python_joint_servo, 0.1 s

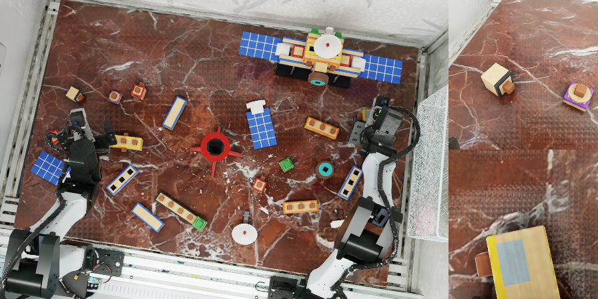R joints -15 121 79 -19 -3 -7, 482 -417 19, 49 -6 -87, -12 -99 0, 61. L joints -1 82 23 29 -19 -8, 365 352 91, 83 31 -46, 33 -94 -3, 95. Camera 126 -62 1361, 17 3 -98, 15 -99 0
right.servo_j([-0.253, 2.112, 1.377, -0.332, -0.057, -0.116])
right.gripper.move(0.061)
left.servo_j([-0.022, 1.429, 0.403, 0.512, -0.332, -0.139])
left.gripper.move(0.095)

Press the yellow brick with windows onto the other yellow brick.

right.servo_j([-0.245, 2.109, 1.369, -0.314, -0.048, -0.105])
right.gripper.move(0.059)
